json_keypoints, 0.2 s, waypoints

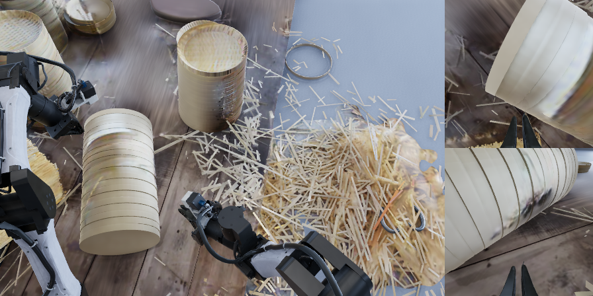R 294 134 70, 40 88 -27, 91 -42 -2, 5. L 423 427 184, 23 -28 -93, -67 -74 5, 5. Camera -26 -19 954, 51 8 -86, 16 -99 0
{"right": {"points": [246.4, 28.7, 102.1, 283.0, 139.1, 70.3, 305.5, 128.8, 69.9]}, "left": {"points": [395.4, 459.9, 296.4, 414.8, 417.6, 185.1, 431.3, 436.1, 183.7]}}

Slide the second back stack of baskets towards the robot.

{"right": {"points": [234.1, 29.9, 117.3, 261.5, 144.1, 89.6, 285.1, 135.7, 89.4]}, "left": {"points": [395.4, 460.0, 296.3, 414.9, 418.0, 184.9, 431.0, 435.9, 183.6]}}
